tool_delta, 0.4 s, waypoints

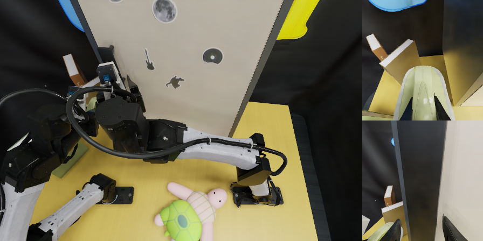R -168 345 344, -28 0 96, 96 -2 28, 50. L -295 476 356, 4 40 91, 98 15 -11, 20. Camera 834, -1 84 55, 100 2 0

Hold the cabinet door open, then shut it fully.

R499500500500500500450 L500502500499500500480
